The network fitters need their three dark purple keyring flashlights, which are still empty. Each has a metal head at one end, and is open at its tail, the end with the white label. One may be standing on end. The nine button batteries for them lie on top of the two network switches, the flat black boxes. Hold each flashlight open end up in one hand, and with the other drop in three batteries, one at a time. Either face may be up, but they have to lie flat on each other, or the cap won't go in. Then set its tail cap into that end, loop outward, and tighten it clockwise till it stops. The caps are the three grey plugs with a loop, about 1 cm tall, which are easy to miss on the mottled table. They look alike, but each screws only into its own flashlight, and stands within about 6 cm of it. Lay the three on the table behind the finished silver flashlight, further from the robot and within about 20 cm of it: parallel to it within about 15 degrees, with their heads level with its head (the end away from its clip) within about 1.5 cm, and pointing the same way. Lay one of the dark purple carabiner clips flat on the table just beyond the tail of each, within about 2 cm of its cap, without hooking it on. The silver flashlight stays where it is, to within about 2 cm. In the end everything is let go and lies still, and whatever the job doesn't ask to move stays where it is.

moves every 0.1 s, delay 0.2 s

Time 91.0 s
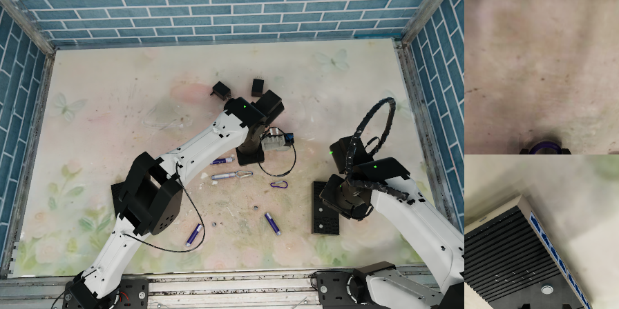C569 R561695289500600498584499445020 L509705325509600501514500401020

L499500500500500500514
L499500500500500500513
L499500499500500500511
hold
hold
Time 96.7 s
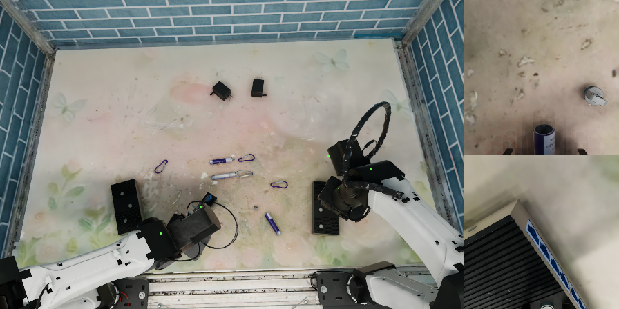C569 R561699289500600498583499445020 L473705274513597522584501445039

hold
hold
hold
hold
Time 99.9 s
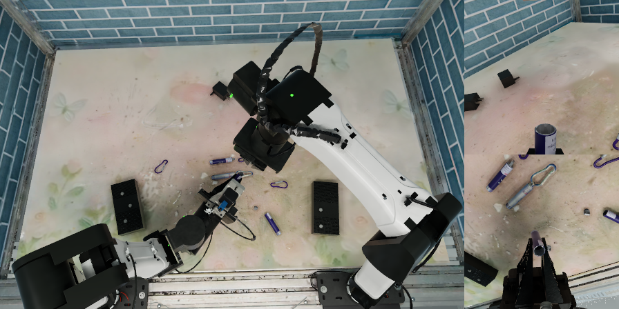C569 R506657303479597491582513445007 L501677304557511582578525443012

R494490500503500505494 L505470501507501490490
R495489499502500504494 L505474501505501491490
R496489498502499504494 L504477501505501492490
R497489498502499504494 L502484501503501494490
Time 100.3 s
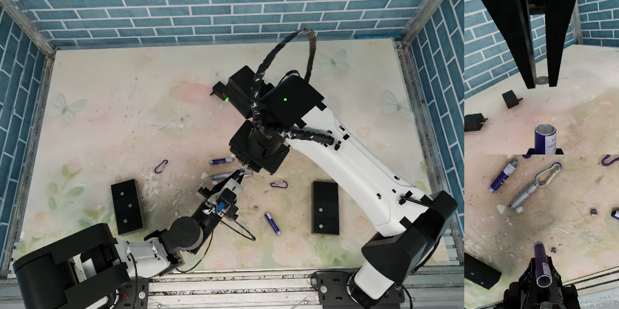C569 R505659304478597492581514443007 L502670304558502582579524444012

R497489498502499503494 L501490500502500496490
R498490498502499503494 L500495500
R498490499502499503494 L500498500
R499491500502500502494
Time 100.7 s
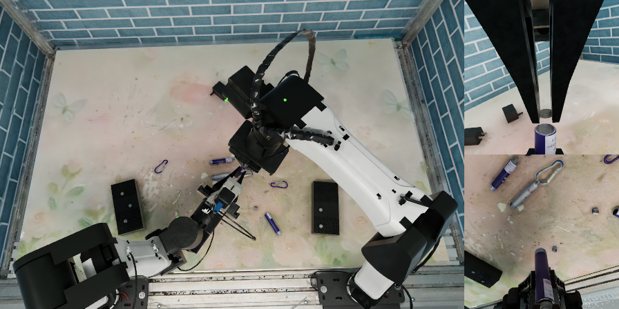C569 R504659303477597492581514444007 L503666304558495581580521444012

R500494501
R500498501
hold
hold
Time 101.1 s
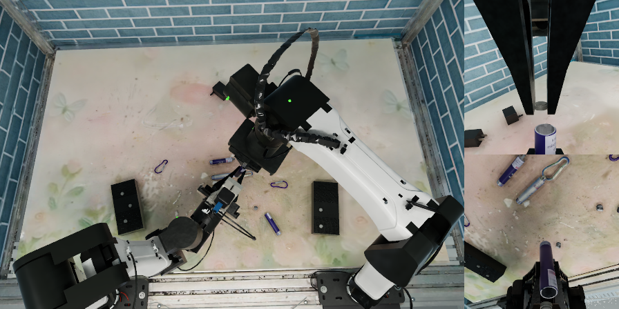C569 R504656303475596493581517444007 L503665304558494581580521444012

hold
R500504499
R498507498
R497509497
R498511497
R499509499
R500506500
R500504501
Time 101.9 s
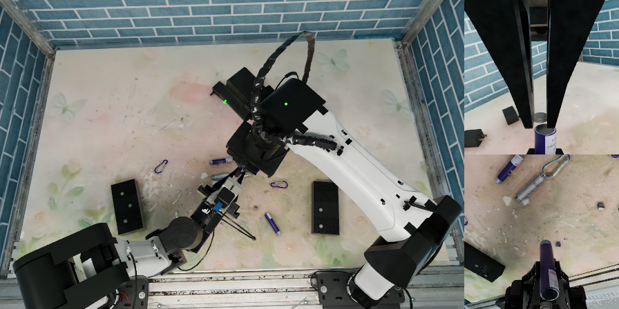C569 R503657302475597493581517445007 L503665304558494581580521444012

R501504500
R501504500
R501504499
R501503500
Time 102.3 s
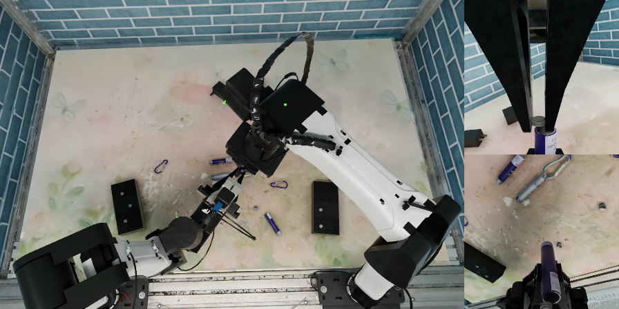C569 R503658302475596493581517444007 L503665304558494581580521444012

hold
hold
hold
R502500500
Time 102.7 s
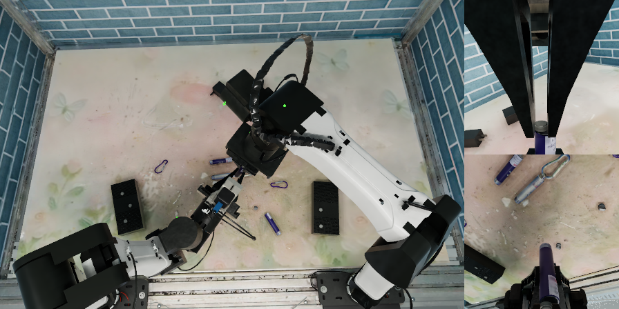C569 R503659302475596493581517444007 L503665304558494581580521444012

R503500500
R503500500
R503500500
R502500501
R501501501
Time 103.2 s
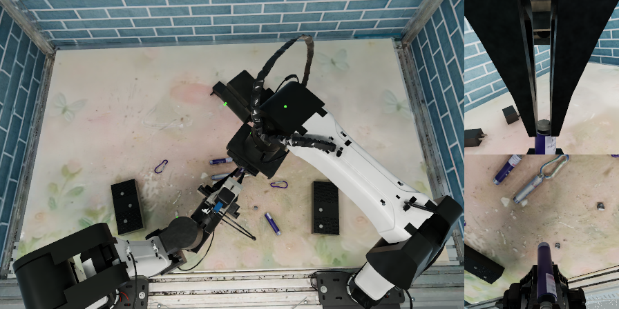C569 R503659302475597493581517444007 L503665304558495581580521444012

R501501502
R501500502
R501500502
hold
hold
R501500501
R501500502
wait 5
R501501502
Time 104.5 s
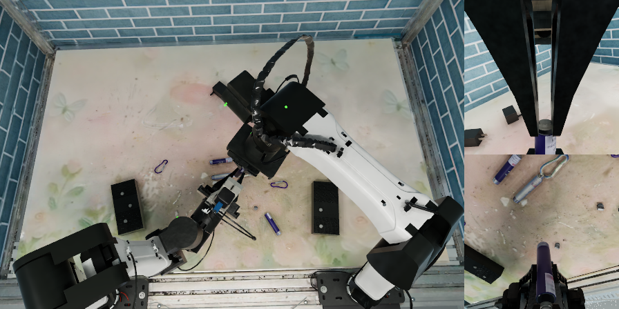C569 R503658302475596493581517444007 L503665304558495581580521444012

R501501501
hold
hold
hold
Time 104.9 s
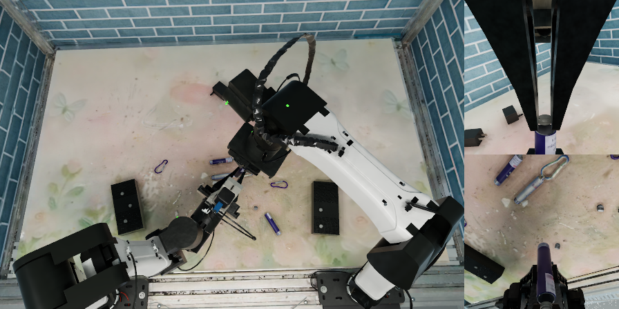C569 R503658302475596493581517444007 L503665304558495581580521444012

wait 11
R499500500500500500514
R499500500500500500508
R500500500500500500505
hold
hold
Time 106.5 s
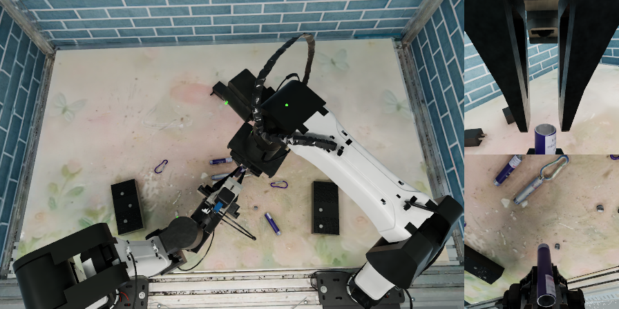C569 R503658302475597493581517444016 L503665304558495581580521444012

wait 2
R506494499
R512489497
R531490490500500497500
R547492484501500496500
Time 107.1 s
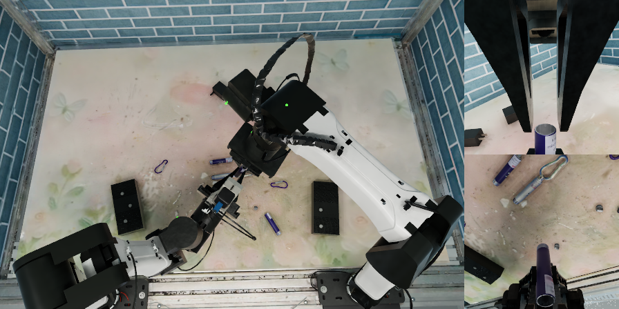C569 R504658302475597492581517444014 L503665304558495581580521444012

R561496476502499494504
R566499473503499493500
R563511475504498492505
R559523478503498491500
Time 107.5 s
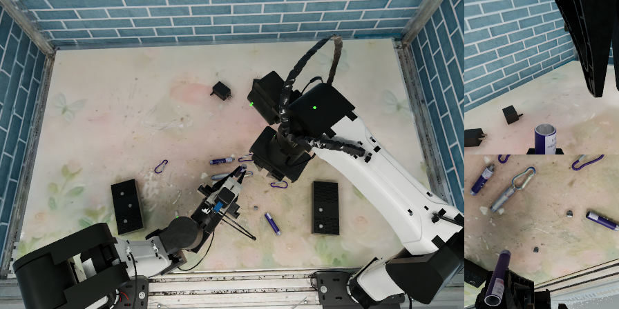C569 R520657298479597493581513443017 L503665304558495581580521444012

R551537482503497490500
R544544488504497491500
R536550493505497492500
R532553497507498493500
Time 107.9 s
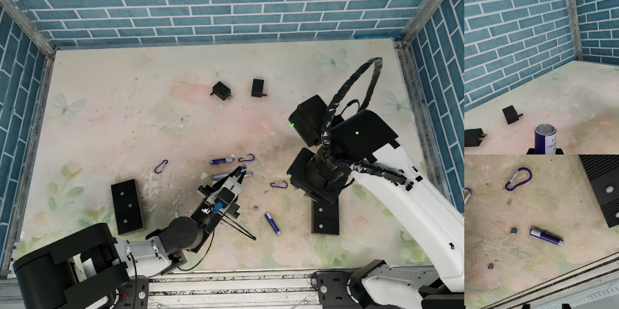C569 R536666290487599491582505443019 L503665304558495581580521444012

R528554499508498493500
R527553500508498493500
R523546503508499494500
R520539505508499495500
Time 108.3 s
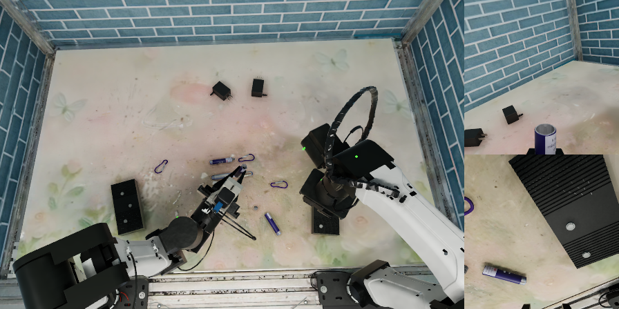C569 R546684286496599491583498444019 L503665304558495581580521444012

R512523508508499497500
R507511508507499498500
R504502507506499499500
R505501503504500499500
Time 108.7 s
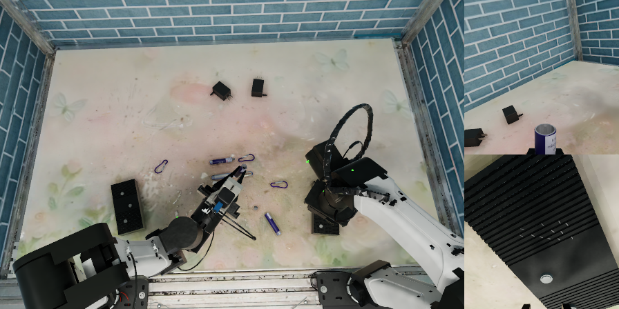C569 R551695285500600494583497445019 L503665304558495581580521444012

R505501500
R506502499
R505501498
R503501499
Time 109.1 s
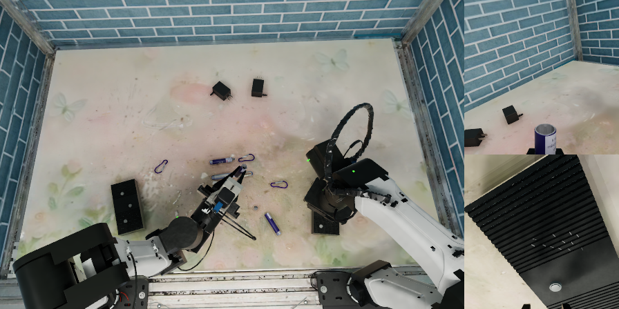C569 R551695287499600497584499445019 L503665304558495581580521444012

hold
hold
hold
hold
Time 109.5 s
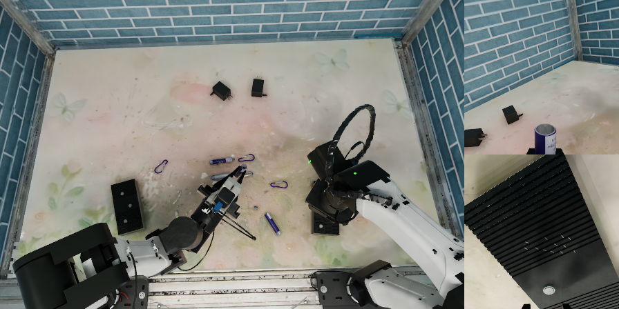C569 R552696286500600498584499445019 L503665304558495581580521444012

R500503499
R500506499
R500508499
R500509500
R499510500
R499508501
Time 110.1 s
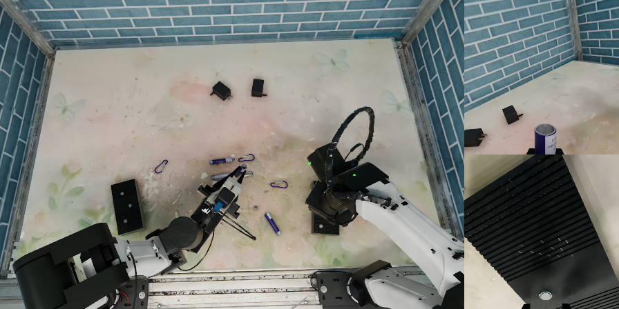C569 R553697286500600498584499445019 L503665304558495581580521444012

R499505501
R499503501
R500503500
R500503499
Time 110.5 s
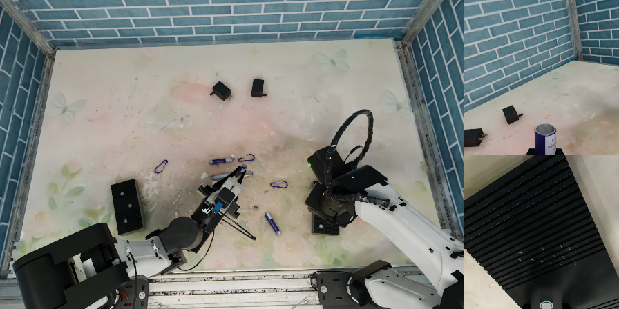C569 R553699286500600499584500445019 L503665304558495581580521444012

R500503499
R500503499
hold
hold
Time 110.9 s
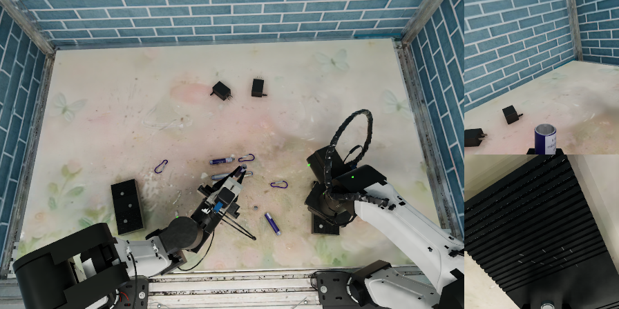C569 R552699286500600499584499445019 L503665304558495581580521444012

hold
R500501500499500499480
R500501500499500499480
R500501499499500500493
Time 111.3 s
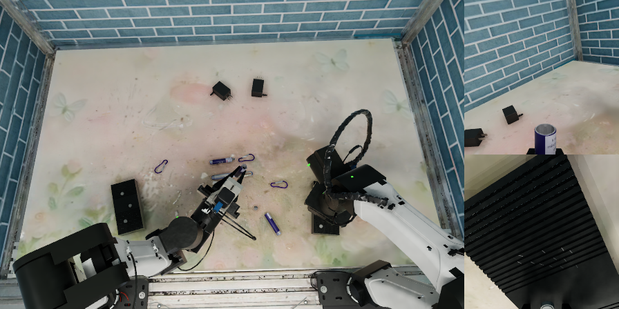C569 R553699286500600498584499445013 L503665304558495581580521444012

R500501499499500500494
R500501499499500500494
hold
R499492500
R498483501
R491463503499500502494
R484445507500500505494
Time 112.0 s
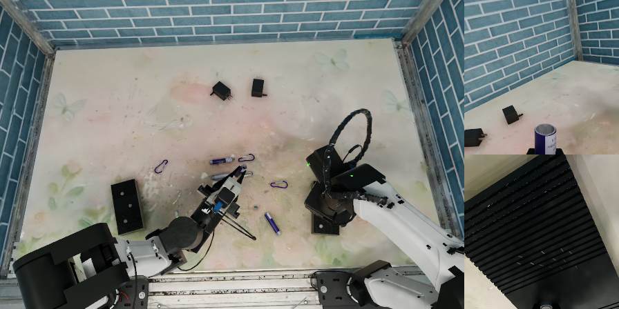C569 R553699286501600498584498445007 L503665304558495581580521444012

R478433508500500507494
R476431502498500508494
R476431496496500508494
R477433494494500507494
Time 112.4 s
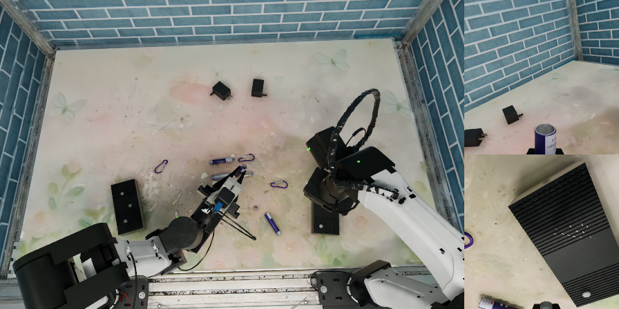C569 R548684291497600501584503445007 L503665304558495581580521444012

R475436493492500507494
R473437494492501507494
R465444497495501510494
R458451500498501513494
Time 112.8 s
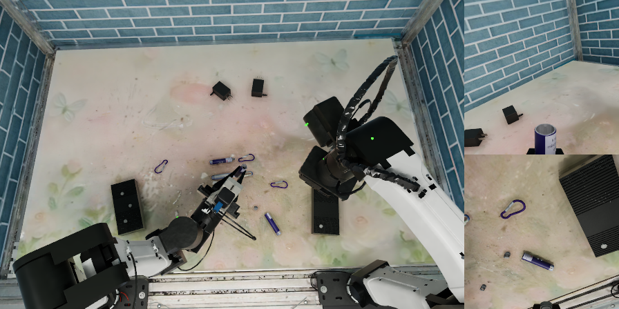C569 R540663295490600500584509446007 L503665304558495581580521444012

R448467504497500512494
R441480509496501511494
R435493514494501509494
R435499516493502507494
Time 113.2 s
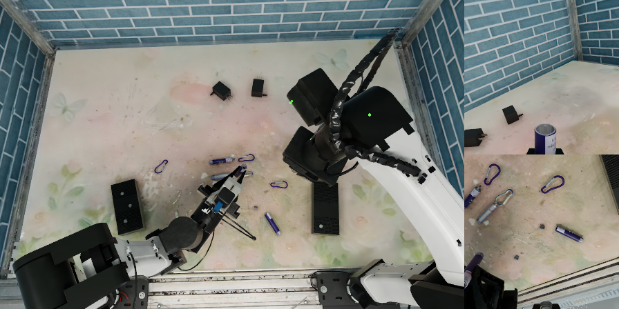C569 R527650299482598499583515447007 L503665304558495581580521444012

R447505510495502506494
R460509502496502505494
R476509494498502505494
R483508493499502505494
